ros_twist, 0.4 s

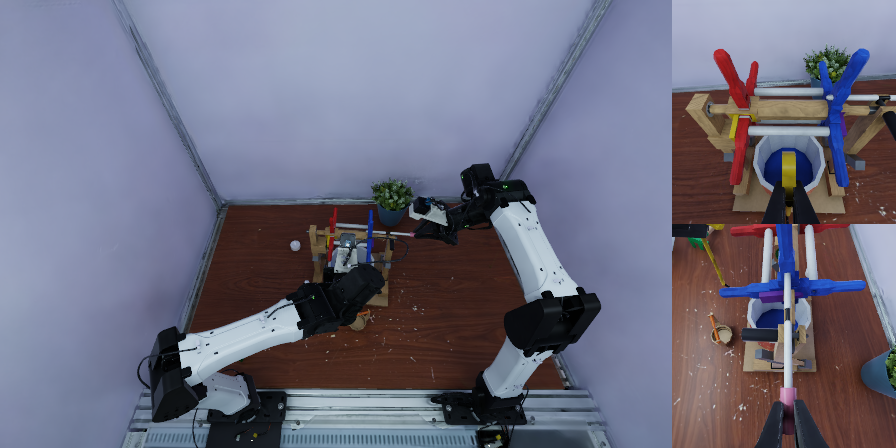R 355 -150 295, 15 69 -71, 99 -11 10, 11. L 280 38 287, 91 -8 -41, -9 -100 0, 8. Camera -104 50 895, 64 3 -77, 1 -100 -3

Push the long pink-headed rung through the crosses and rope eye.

right_twist: {linear: {x: 0.000, y: 0.010, z: -0.001}, angular: {x: -0.01, y: 0.03, z: 0.00}}
right_gripper: {position: 0.000}
left_twist: {linear: {x: 0.000, y: 0.000, z: 0.000}, angular: {x: 0.00, y: 0.00, z: 0.00}}
left_gripper: {position: 0.000}
